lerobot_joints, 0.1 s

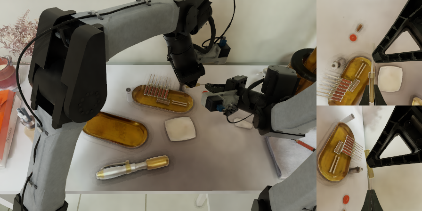R joints -9 94 25 45 -54 -88, 357 -150 113, 66 71 -24, 42 -9 90, 2. L joints -39 124 114 -64 11 34, 356 -97 127, 7 -31 -95, -96 -27 1, 8. Camera -81 -2 573, 62 0 -78, 0 -100 0
{"right_j1.pos": -9.3, "right_j2.pos": 93.9, "right_j3.pos": 24.7, "right_j4.pos": 45.1, "right_j5.pos": -53.8, "right_j6.pos": -88.1, "right_grip.pos": 2, "left_j1.pos": -38.6, "left_j2.pos": 124.4, "left_j3.pos": 113.6, "left_j4.pos": -64.4, "left_j5.pos": 11.1, "left_j6.pos": 34.1, "left_grip.pos": 9}

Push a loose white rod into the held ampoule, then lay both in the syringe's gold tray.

{"right_j1.pos": -9.3, "right_j2.pos": 94.3, "right_j3.pos": 24.8, "right_j4.pos": 45.7, "right_j5.pos": -53.9, "right_j6.pos": -91.9, "right_grip.pos": 0, "left_j1.pos": -38.7, "left_j2.pos": 124.4, "left_j3.pos": 113.6, "left_j4.pos": -64.2, "left_j5.pos": 11.2, "left_j6.pos": 35.3, "left_grip.pos": 4}
